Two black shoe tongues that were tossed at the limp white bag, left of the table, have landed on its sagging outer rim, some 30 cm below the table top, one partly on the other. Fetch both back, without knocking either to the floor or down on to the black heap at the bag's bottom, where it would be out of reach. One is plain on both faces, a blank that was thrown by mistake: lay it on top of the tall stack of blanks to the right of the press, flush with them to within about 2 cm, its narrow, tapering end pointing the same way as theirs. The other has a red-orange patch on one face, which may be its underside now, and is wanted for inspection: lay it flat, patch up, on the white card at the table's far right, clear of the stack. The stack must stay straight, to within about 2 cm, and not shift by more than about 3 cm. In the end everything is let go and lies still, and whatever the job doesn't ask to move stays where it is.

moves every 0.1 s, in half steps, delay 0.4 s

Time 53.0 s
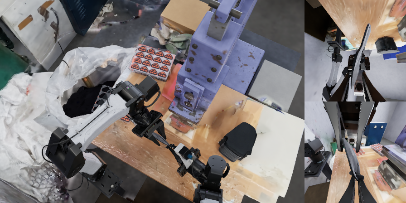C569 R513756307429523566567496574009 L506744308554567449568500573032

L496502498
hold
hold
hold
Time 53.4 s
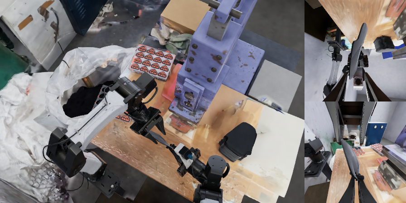C569 R513756307429523566567496574009 L505742310555567450568499573040

hold
hold
hold
hold
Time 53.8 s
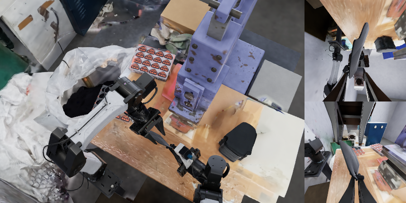C569 R513756307429523566567496574009 L505742309554567449568500573040

hold
hold
hold
hold
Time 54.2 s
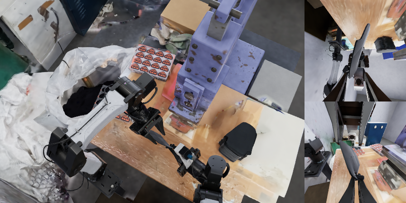C569 R513756307428523566567495574009 L505742310554567449568500573040

hold
hold
hold
hold
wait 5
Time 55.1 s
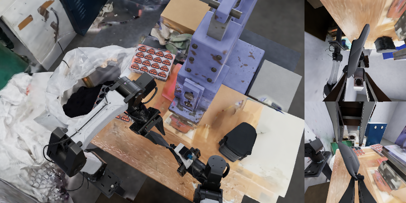C569 R513756307428523566567495574009 L505742310554567449568500573040

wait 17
L486492514501494502500
L472484526503490503500
R509498492497506503492 L451478541507480505500
R520496486492510506492 L436482546509476505500
R545492467482522513492 L423500549515470503500
R568498448468534521492 L419512550524466498500
R587502427455544530492 L424524543526468497500
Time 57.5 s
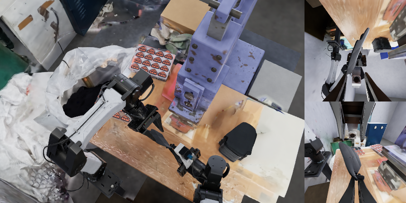C569 R513756307428522566567495574009 L503740313557567453564500577040

R597506416447550539492 L434532540529470497500
R600516413439552546492 L456528535524480498500
R597526413436550554492 L471522527521488498500
R592528426438548560492 L486514517516496500500
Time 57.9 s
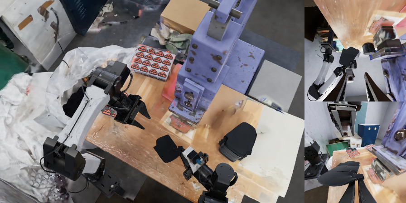C569 R524748302439520577578498562009 L489740324566570473544493590040

R588520434447548561492 L492512506511500501500
R584520448456548563492 L497508500508502501500
R584520460465550564492 L497508497507502502500
R588522481472552566492 L497508497507502502500
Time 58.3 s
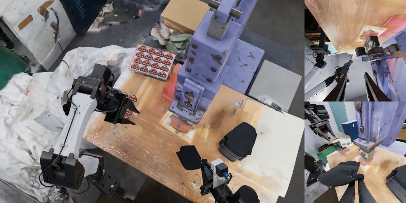C569 R541746291459527587591519537009 L484742328570570485534486593040

R594518497479554565492 L497508497507502502500
R604516515486558561492 L497506497
R617514527491564557492 L499504498
R626512535495568554492
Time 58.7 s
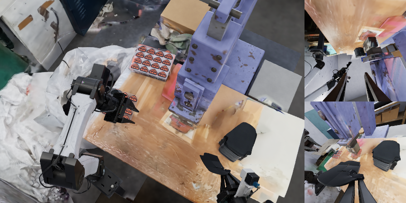C569 R560746284480535591587548501009 L483743329570570487534484593040

R634510539497572549492
R640506539499574548492
R643500539500576547492
R641502541500576547492
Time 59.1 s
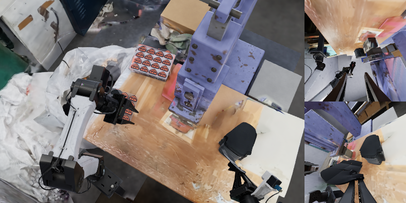C569 R572749286492538592569569478009 L483743329569571488534482592040

R638508540500576547492
R627534545502576546492
R615558550500574544492
R593588555502568540492
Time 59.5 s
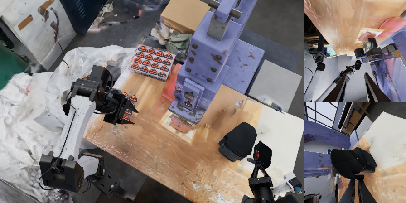C569 R591752291513541590539581457009 L483744329569571488534482592040

R581602560503562534492
R566582547505552522492
R555554535506542513492
R545514517507530502492
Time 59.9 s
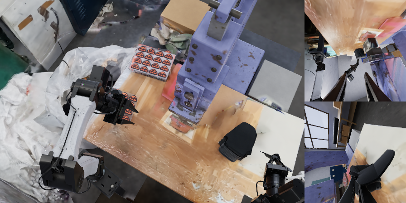C569 R607758299530548582505585448009 L483744329569571488534482592040

R535500507506522498492
R523502502503514497492
R516506500502510499492
R511510501500508500492
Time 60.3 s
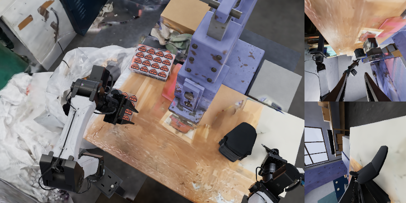C569 R614772307539554575482584449009 L483744329569571488534482592040

R510512499498506501492
R508512501
R506508500
hold
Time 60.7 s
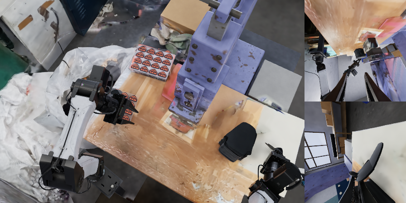C569 R616771307543551574480586452009 L483744329569571488534482592040

hold
hold
hold
hold
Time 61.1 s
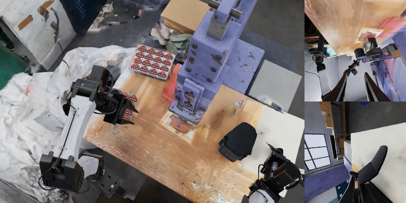C569 R617773307544552573479585452009 L483744329569571488534482592040

hold
hold
hold
hold
